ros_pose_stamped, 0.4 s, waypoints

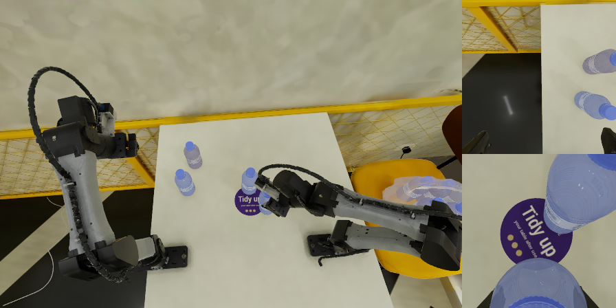R 154 -84 101, 32 46 -83, 83 -56 0, 58. L 272 360 315, 46 1 -89, 2 -100 0, 93. Camera -119 46 919, 49 -1 -87, -7 -100 -3
right_pose: {position: {x: 0.1543, y: -0.0839, z: 0.1009}, orientation: {x: -0.844, y: -0.449, z: -0.259, w: 0.137}}
right_gripper: {position: 0.0582}
left_pose: {position: {x: 0.2717, y: 0.3596, z: 0.3148}, orientation: {x: -0.972, y: -0.007, z: -0.236, w: 0.001}}
left_gripper: {position: 0.0931}

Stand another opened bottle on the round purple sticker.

right_pose: {position: {x: 0.1633, y: -0.0714, z: 0.1025}, orientation: {x: -0.833, y: -0.441, z: -0.295, w: 0.157}}
right_gripper: {position: 0.0521}
left_pose: {position: {x: 0.2716, y: 0.3595, z: 0.3148}, orientation: {x: -0.972, y: -0.008, z: -0.236, w: 0.001}}
left_gripper: {position: 0.0932}
